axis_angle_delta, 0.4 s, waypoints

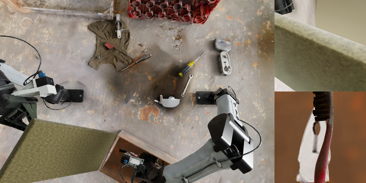R -300 -6 39, 7 35 -93, 94 -34 -5, 13. L -130 265 376, -72 -69 -6, -4 -4 100, 0. Camera -82 -3 715, 16 2 -99, 2 -100 -2

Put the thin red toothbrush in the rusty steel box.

right position: -0.1 0.1 0.2; rotation: 0.73 0.66 0.20 0.3; gripper: 0.0
left position: 0.0 0.0 0.0
